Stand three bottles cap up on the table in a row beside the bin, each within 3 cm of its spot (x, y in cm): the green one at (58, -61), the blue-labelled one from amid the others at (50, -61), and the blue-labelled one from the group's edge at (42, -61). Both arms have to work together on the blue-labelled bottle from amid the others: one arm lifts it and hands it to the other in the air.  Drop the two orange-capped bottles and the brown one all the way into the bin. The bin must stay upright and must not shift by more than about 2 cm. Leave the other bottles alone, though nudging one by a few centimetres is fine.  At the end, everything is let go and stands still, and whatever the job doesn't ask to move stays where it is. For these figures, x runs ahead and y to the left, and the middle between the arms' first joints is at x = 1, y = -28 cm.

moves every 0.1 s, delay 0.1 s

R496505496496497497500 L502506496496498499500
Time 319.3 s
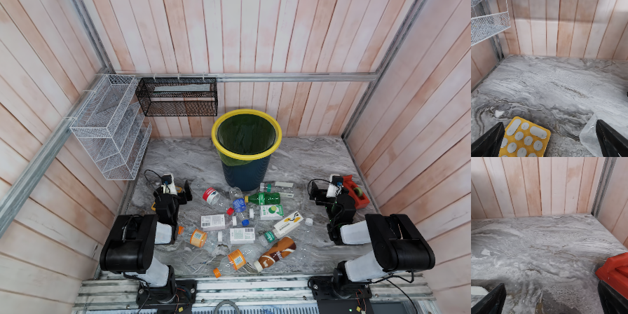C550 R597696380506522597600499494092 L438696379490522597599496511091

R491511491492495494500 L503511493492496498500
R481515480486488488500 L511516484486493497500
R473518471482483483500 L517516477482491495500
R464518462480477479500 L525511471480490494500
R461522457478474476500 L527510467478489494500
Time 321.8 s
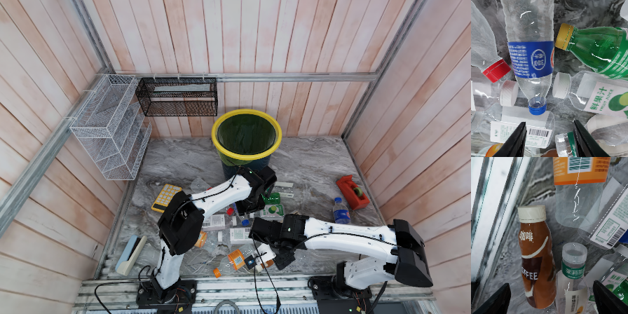C550 R534699312494599515448484584082 L516701349502600509595495530045

R510505492496498495500 L489505489494500505500
R510505493497498495500 L488505489494500505500
R511505493497498495500 L489505490495500505500
R511505493497498495500 L492505492496500504500
R510504493497499495500 L495503495497500502500
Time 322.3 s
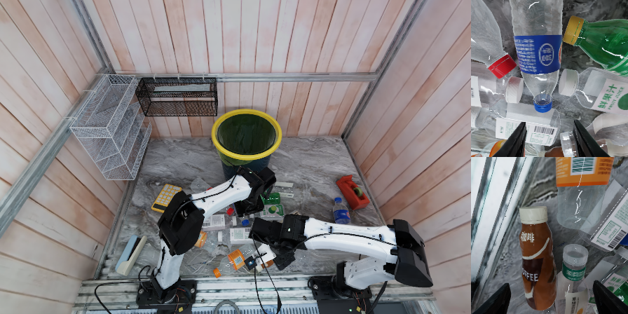C550 R534700312494599514447485583082 L514702347499600506596499529045

R507502495498499496500 L498502498
R505501496499499497500
R503501498
hold
hold
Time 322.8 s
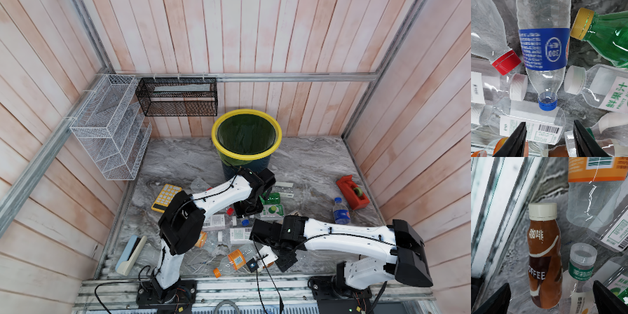C550 R536700310497599512446488583082 L513703345498600504596501529045

hold
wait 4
R496506501500500503500 L503505499502499499500
R492513501501500505500 L507511497503499497500
R492527501501500505500 L507525495504499497500
R491536502501500505500 L508533496504499497500
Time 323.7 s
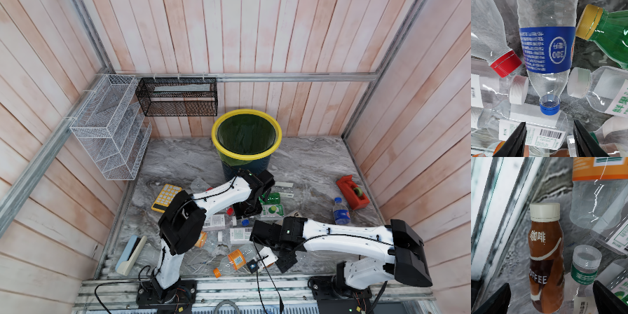C550 R537703310497599512445488583082 L512706345497600503595502530045

R492536502500500504500 L509531498504499497500
R493531503500501503500 L509526502504499497500
R493520503501501503500 L507520503503499498500
R495514503501501503500 L504516501
R496508503 L504508501
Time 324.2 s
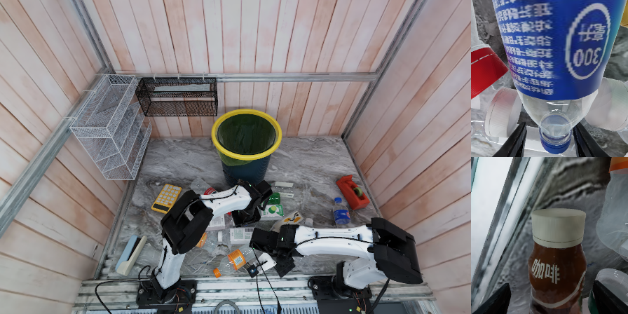C550 R538716309499599511445490583082 L511718343497600503595502530045

R496504503 L504503501
R496501503 L505500502
R497501503 L504500501
R498501502500501501494 L503500500
R499502502500501501494 L503500500
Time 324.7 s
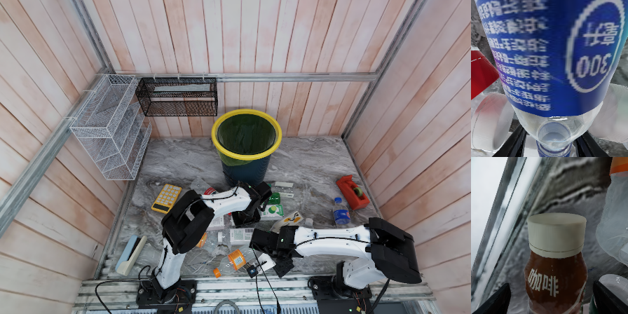C550 R537718310497599511445489583080 L512720343498600504595501530045

R499501501500500500488
R500501500500500500488
R503495499499500499488
R507489497499500497488
R509474496499500496488
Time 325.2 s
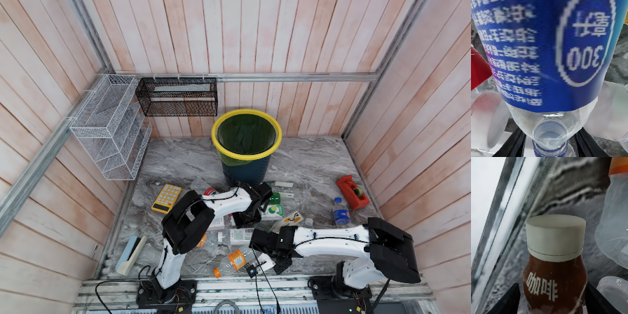C550 R537718310497599511445489583060 L513720343499600505595500531045

R509458495499500496488
R501447499500501501488
R497446500501501503488
R498460499501501502488
R499471498500501501494
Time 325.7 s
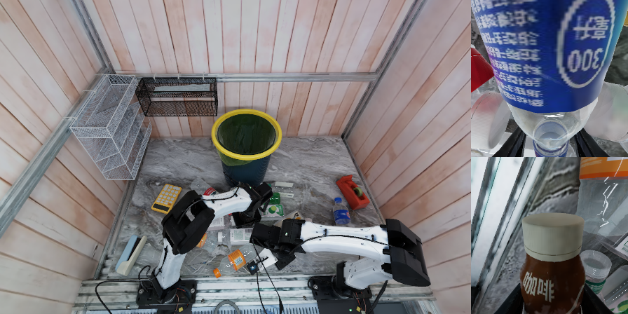C550 R537705310497599511445489583053 L512720343498600505595500531045

R501482498500500501494
R501487498500500501494
R500489498500500502504
R498489499
R497489499501500503500
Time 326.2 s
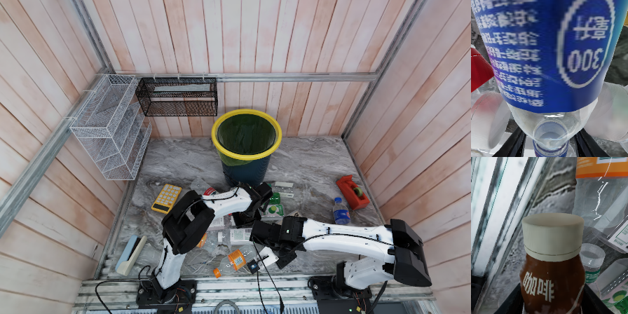C550 R537702310499599510445491583053 L512720343498600505595500531045

R497489499501500503500
R497490500
R498493500
R499498500
hold
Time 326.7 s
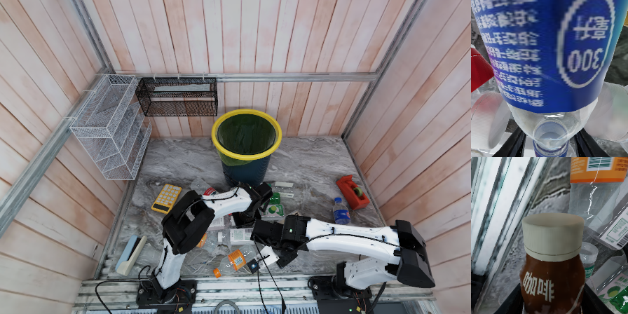C550 R537699309496599511445489583053 L512720343498600505595500531045

hold
hold
L500500500500500501494
L500500500500500501494
L500500500500500500488
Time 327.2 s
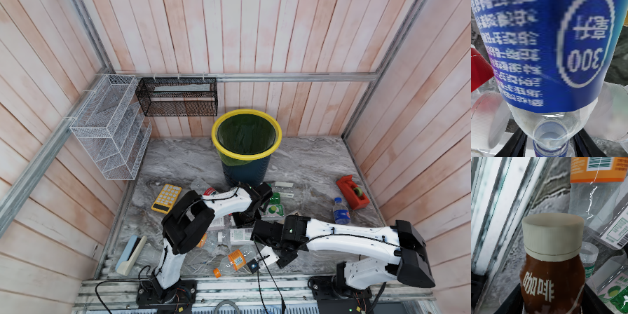C550 R537699309496599511445489583053 L512720343498600505595500531041

L500500500500500500488
L497493498499500501488
L494487495498500502488
R501494502501501501500 L493476493498500502494
R502488504501501502500 L494465493499500501494
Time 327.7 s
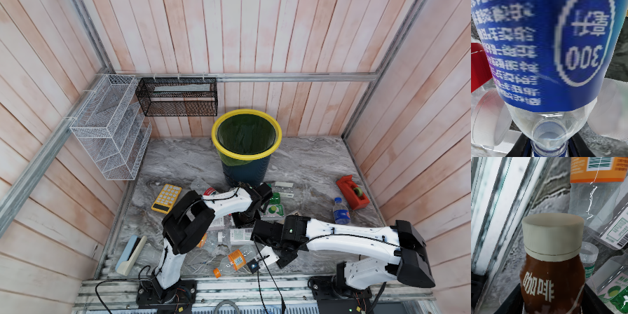C550 R537699309496599511445489583053 L511719342496600503595503531029

R502469511504503508500 L499456496501500498494
R503452517506504513500 L503450499504499496504
R501435525508506519500 L500451498507493492500
R500426531509507521500 L495455496509486489500
R496425535510507521500 L481457493508482486500
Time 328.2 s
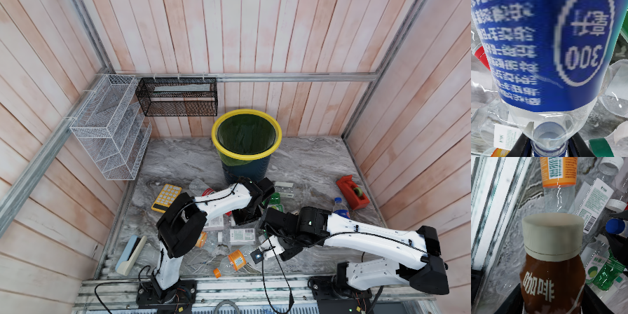C550 R536683314481597517453476585053 L511708341497600505595501533029

R492426537509506521500 L471458493507481483500
R489430539508506520500 L464460505505486478500
R486431542508505520500 L460462517503490473500
R481434547508505520500 L462468533503497473500
R477437551508505520500 L467474541503504474500
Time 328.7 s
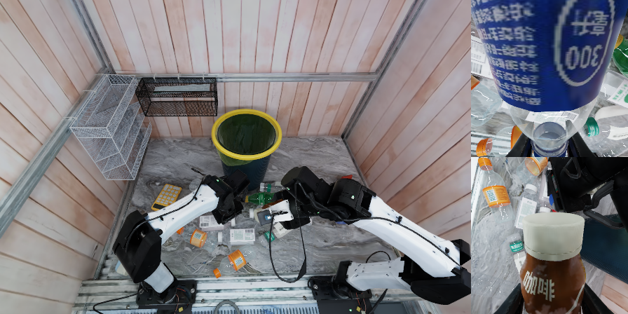C550 R533652330457584533474454585053 L495694341514598512584482552029

R475437555509505521500 L475479547503508476500
R473435557510504523500 L479480550503510477500
R471432561511504526500 L483480557503510478500
R470430564512504528500 L484481561502509479500
R468431568511505532500 L487483556502507482500
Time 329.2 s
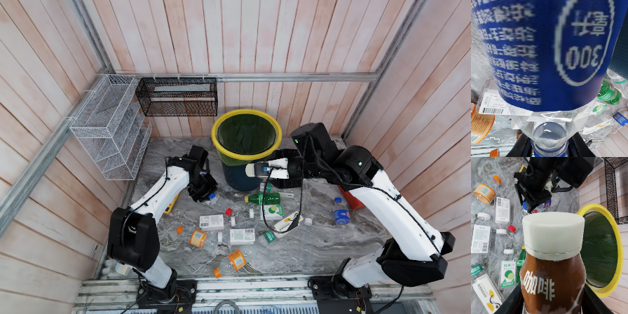C550 R526631349443570543493444582053 L480690359534593512576466555029

R467431571510505536500 L490484550502506484500
R467440577506506541500 L497485535503505487500
R467447581502506545500 L500486526504504490500
R471467581496505545500 L504487513503503492500
R475481580493505544500 L505488507503503493500
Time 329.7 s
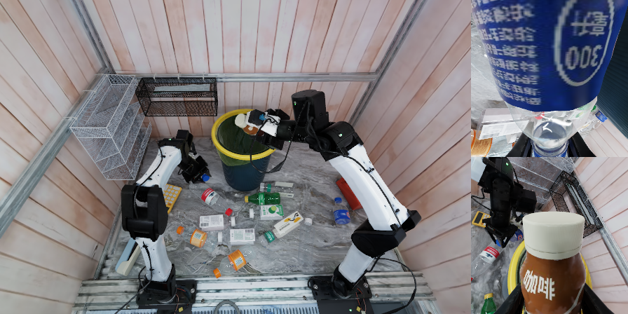C550 R514614380426541553528446580053 L473688379545589510573457553029

R482495567492504537500 L505489504503502494500
R486506556492503530500 L504490504503501494500
R490505539495502521500 L503490505504501494500
R494500528499501515500 L504490505504501494500
R498492517502501511526 L503491505504501495500
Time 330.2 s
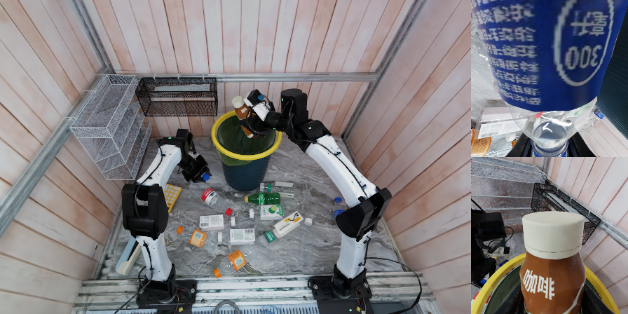C550 R508621401420527554547472584053 L473688379547588509573456553029

R501487511505501508526 L502492505504501497500
R502488510505501506516 L502493505503500498500
R502491509505501504500 L501495504
R504498503504502500500 L500497502
R505503498504502496500
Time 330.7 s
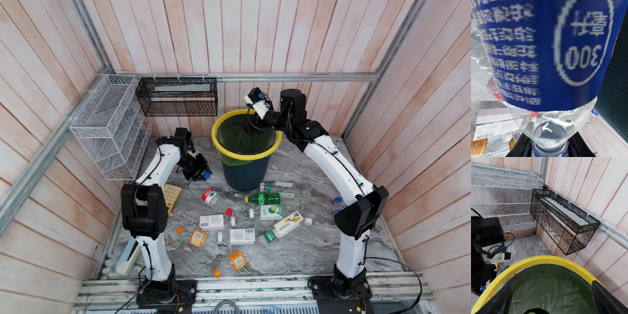C550 R507621403419523554549477584078 L474686380551585511571451551029

R507512481503504487500
R509514464504506480500
R512513442505506474500
R511511427506505471500
R514514425506505469494
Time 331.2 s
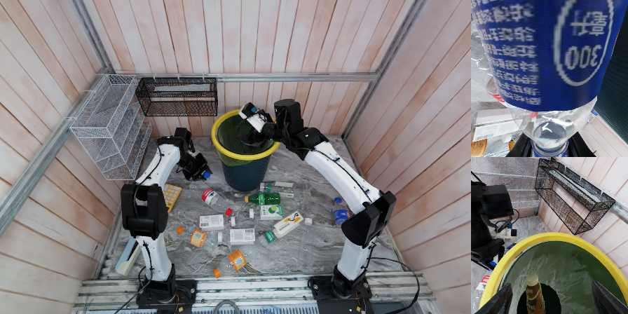C550 R507631391427540555546470584078 L474686380551585511571451551029

R516522429505506468494
R517534435504506466488
R517541438504506465488
R516549448503504465488
R515552457502503467488
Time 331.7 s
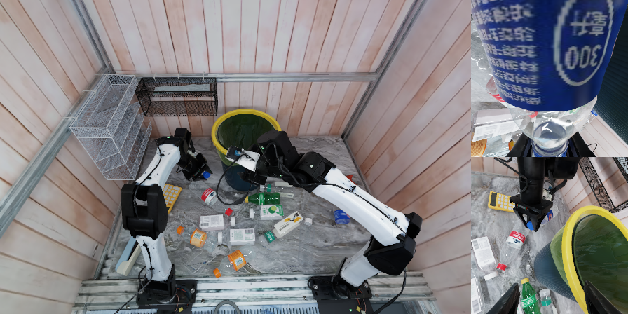C550 R507641358445563554528453584061 L474686380551585511571451551029

R515561475500503468488
R514568488497503469492
R513576509495504469500
R512582524493504468500
R513577535492503472500
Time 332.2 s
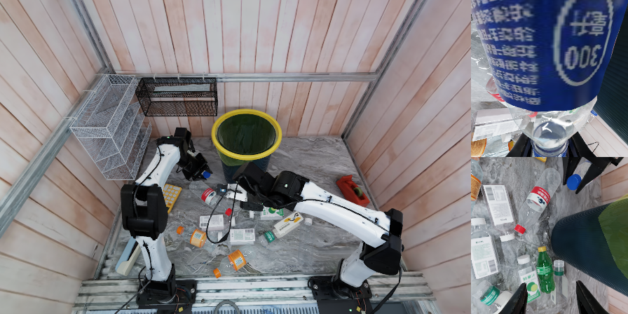C550 R509665348473583549507451587047 L474685380551585512571451551029

R515567541491503476500
R514549541493503482500
R509537537493501487500
R505529528494500490500
R505528523494500491500
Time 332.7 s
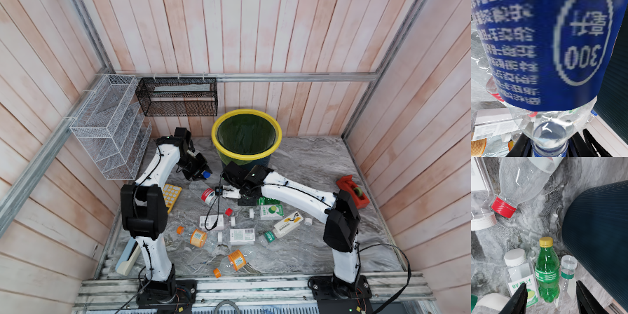C550 R512691363499592539500461592047 L474685380551585512571451551029

R505524514496499493500
R506521508497499495500
R505512504499499497500
R505509503
R506509502499499497500
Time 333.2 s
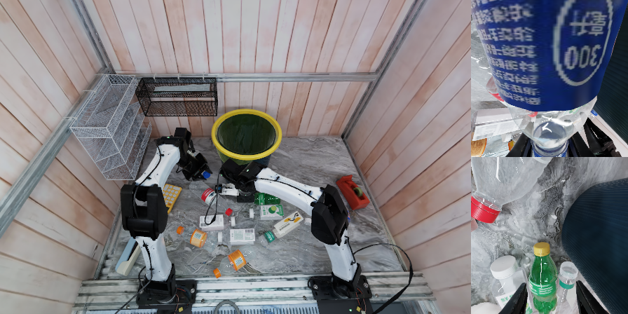C550 R512697367503593536500464593047 L474685380551585512571451551029

R506509501499499497500
R506508501499499497500
R506508501499499497500
R506506501499499497500
R504504501
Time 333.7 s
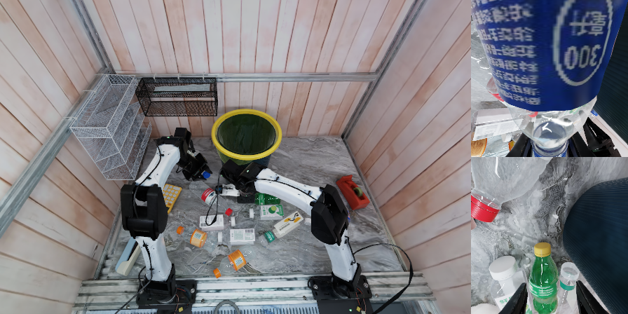C550 R513698367503593536499464593047 L474685380551585512571451551029

R502503501
R501503500
R501502500
hold
hold
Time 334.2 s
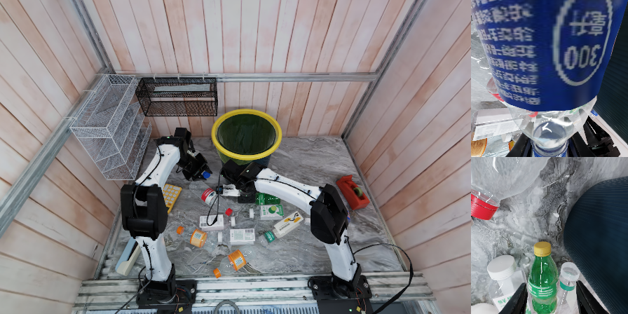C550 R513699367504594535497465594047 L474685380551585512571451551029

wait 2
R500505505501500501500
R500510509502500502500
R501523513503500503500
R502532516503501504500
R500537514502501503500
R497538512502500503500
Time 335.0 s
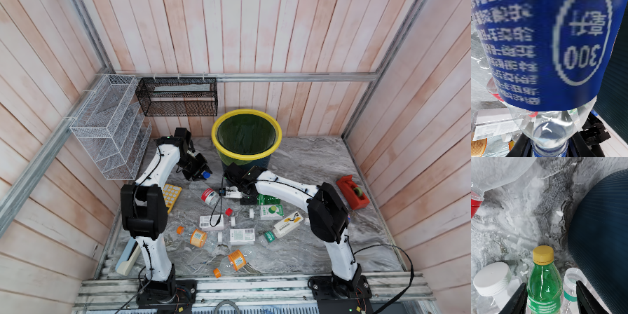C550 R516707370505594535498465594047 L474685380551585512571451551029

R495532509502499503500
R496526506501499503500
R496517505501500503500
R496511504
R496506503
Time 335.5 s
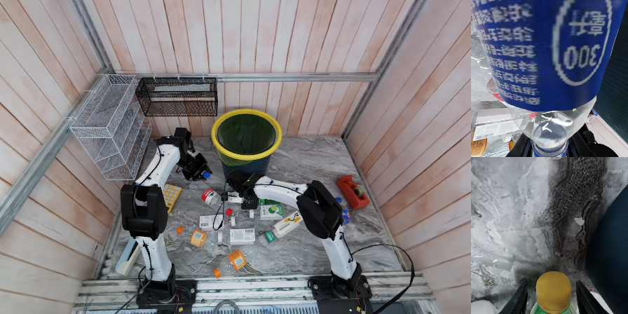C550 R518720371506594535498465594047 L474685380551585512571451551029

R496504502
R496504501
R497504501
R497503501
R497504501
R497504501
R497503501
R497504501500500502494
R497505501500500502494
R497504501500500502488
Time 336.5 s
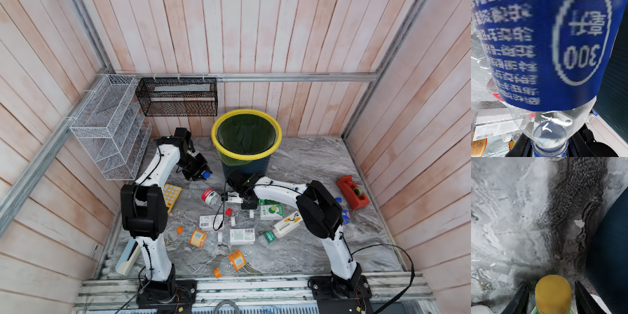C550 R517720372505593535498465594043 L474685380551585512571451551029

R498504501500500501488
R500498498499500500488
R502492495498500499488
R499476495499500500488
R496461496500500502494
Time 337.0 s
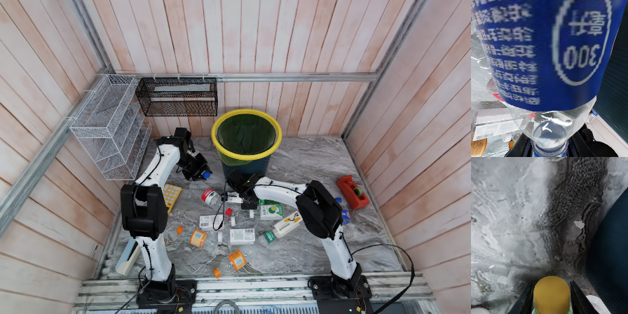C550 R518720372506593535498465594035 L474685380551585512571451551029

R497449496508500505494
R499442496515501509494
R509437491520500513504 L505497493497499498500
R512436489522499516500 L509494486494497496500
R521435494525499521500 L521486469486494492500
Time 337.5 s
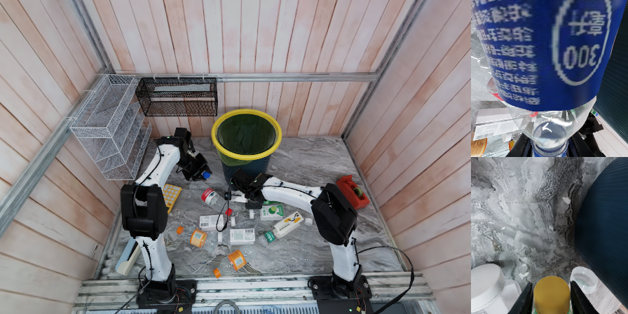C550 R522709368503591542499458591035 L474686380551586511571452552029

R526432501527498524500 L533476454481491487500
R537432511528500530500 L548466442477490483500
R543431522529502536500 L557460436475489480500
R548435534530504539500 L563458436473491479500
R546437541531505539500 L564459438471491479500
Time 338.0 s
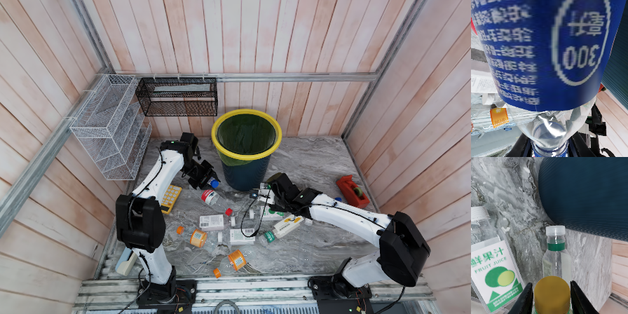C550 R543693366482576563517439578035 L486677362561580499559456568029

R542438550532507539500 L569459445473495479500
R540437554533509539500 L572458451475499478500
R537438560532510540500 L577455461479504476500
R536438563532511541500 L579454469482507474500
R536446567530512542500 L581450478485510473500
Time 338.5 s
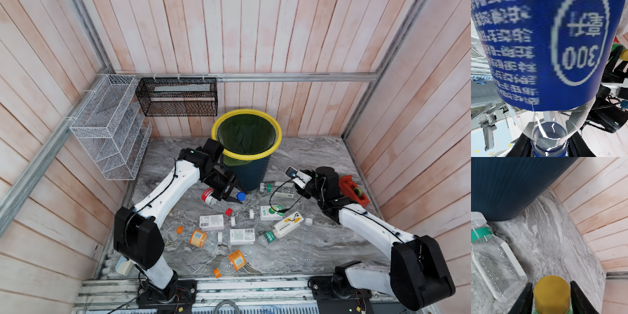C550 R569684385476548585558437552035 L512664342576562480550463578029

R537452567528513541500 L584447485488512472500
R536453568529512542500 L584451494490513473500
R536446571531512542500 L581456498492514474500
R535445569534513540500 L568461505496511477500
R536449564535514539500 L557464509500509480500
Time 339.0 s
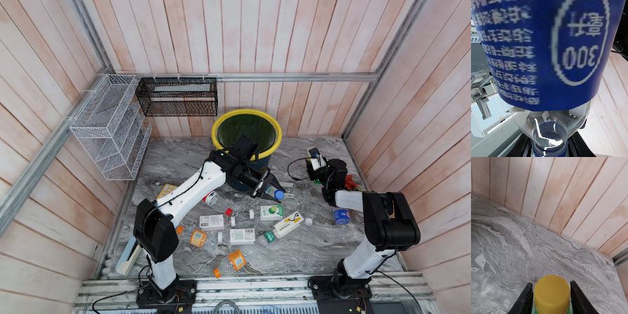C550 R588688410485526595591466524035 L542650337586537464550457575029

R527460551532512533500 L539470509502507485500
R522470540528511528500 L527475507503506488500
R513476525522507520500 L517485502501505492500
R508488515516504513500 L511492498499505494500
R504493507511502508500 L510495497499505495500
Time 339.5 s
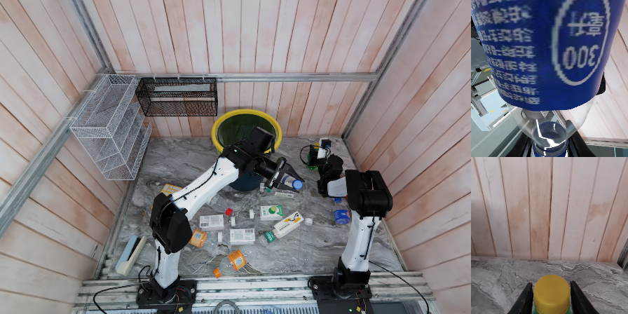C550 R596689428495503600600493505035 L553642341589527462547449572029

R502497505507501505500 L509496497499505495500
R501497503504501504500 L509497497499505496500
R500497503503500503500 L509498497499505496500
R500497503502500503500 L508498497500504497500
R499497503 L504497497500502497500
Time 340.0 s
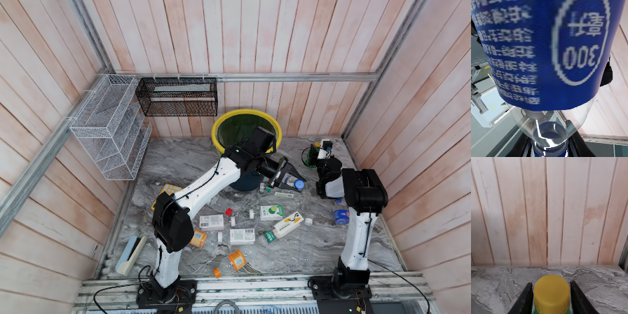C550 R597689429497495600600498503035 L555642341588525460547449572029

R500497503 L501495498
R499497503 L500496500
R499497503
R499497502 L498500499
R499497501 L498501499
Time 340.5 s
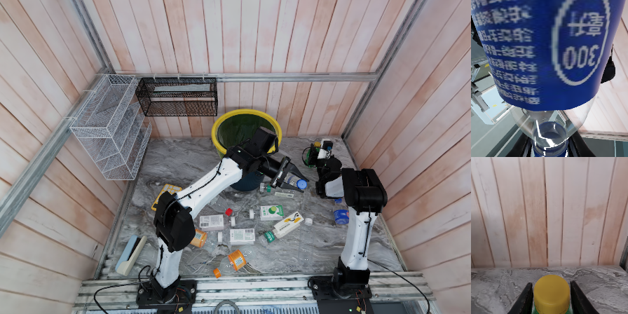C550 R598689430498495600600500502035 L556641341588522458547447571029

R499498500 L498501499
R499497500 L498500499
R499497500 L498498499
R499497500 L498497499
R500498500 L498497499
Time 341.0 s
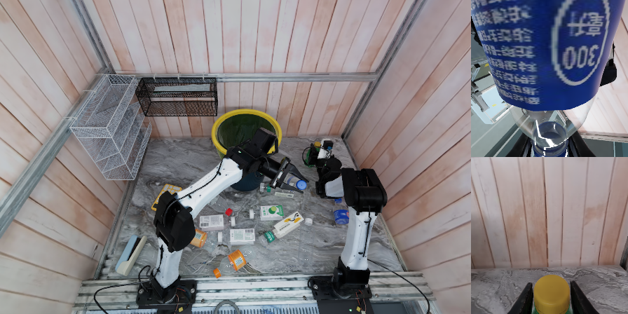C550 R598689430498495600600500502035 L556642341588523458547448571029

R500498500 L498497499
R500498500 L499497499
R499498500 L499497500
R499498500
R500498500
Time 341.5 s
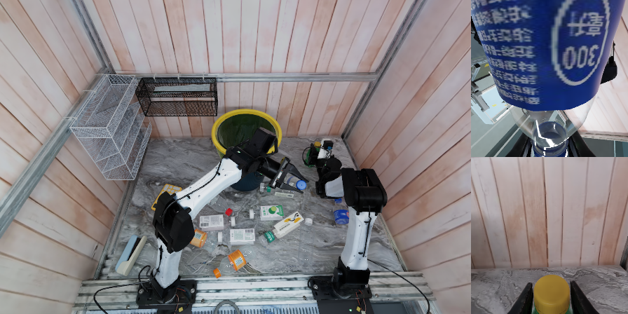C550 R598689430498495600600500502035 L556641341588522458547448571029

R500498500
R500498500
R500498500
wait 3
R500498500500500500540
R500498500500500500540
R500498500500500499531
R500498499501500499508
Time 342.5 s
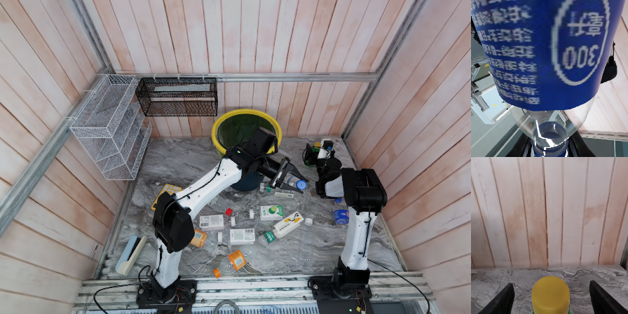C550 R598689430498495600600501502076 L555641341588522458547448571029

R500495493
R500492486502500499500
R496491468501497498500
R493485452502494496500
R484467436506483490500
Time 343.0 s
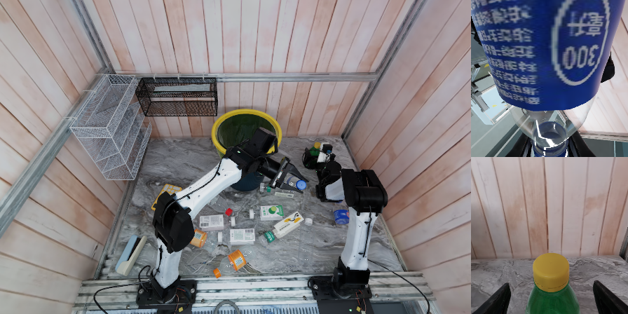C550 R597693427498499600600501502082 L555641341588523459547448571029

R477452428510474486500
R473451422510470484500
R468456421508469484500
R464465420506468484500
R463475419503468485500
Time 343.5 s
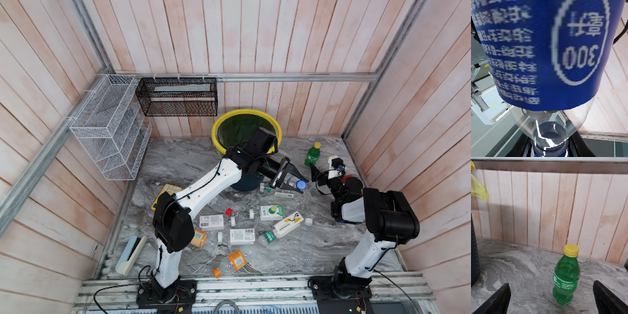C550 R592680396471497596595488529082 L555641341588523459547448571029

R463482418502468487500
R463487418501468489500
R462490419501468489500
R462492419500469490500
R463491428501472489500
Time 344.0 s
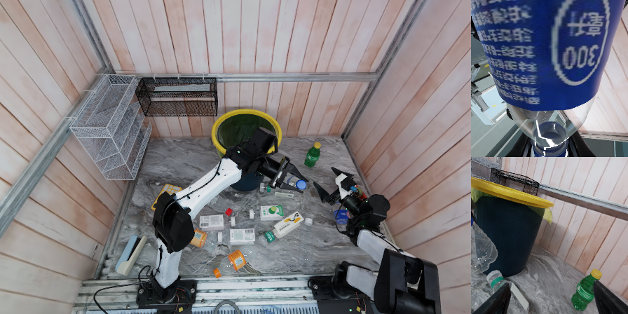C550 R582663365440493579576465555082 L555641341588523459547448571029

R465492436502476490500
R465495454501478491500
R465492468502479492500
R472494485500486495500
R478497494499491497500
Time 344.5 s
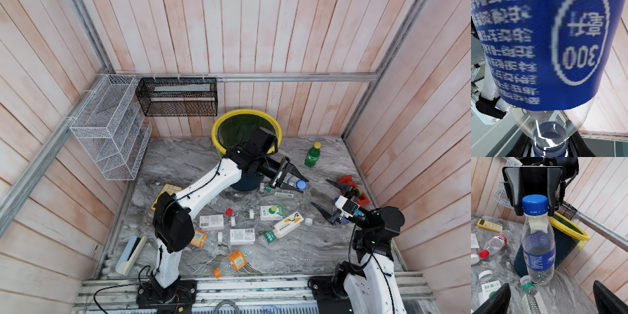C550 R569654344419494559552446566082 L555641341588523459547448571029

R489503499497497499500
R497504502497501500500
R501504503497502500500
R501503503497502500500
R501503502498502500500
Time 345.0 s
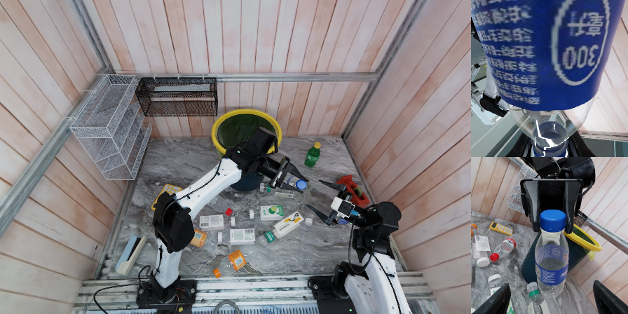C550 R565653343415496553546445570082 L555641341588523459547448571029

R501502502
R500502502
R500501501
hold
hold
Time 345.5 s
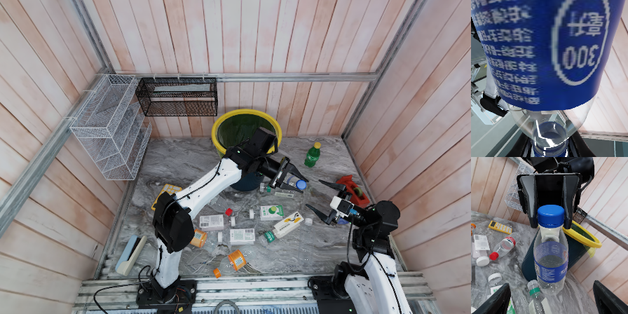C550 R565654344416497555548447570082 L555641341588523459547448571029

hold
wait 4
R498498503500502500500
R497498508501504500500
R489498515500505500500
R483499521500506500500
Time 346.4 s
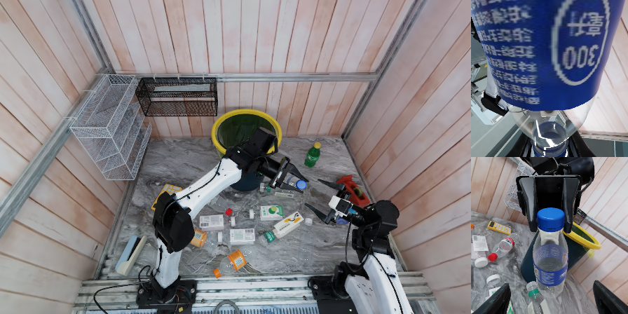C550 R564653344417497555548446569082 L555641341588523459547448571029

R479499524500504500500
R480500525501504500500
R484499522502504500500
R486497517503503500500
R490494512504502500500
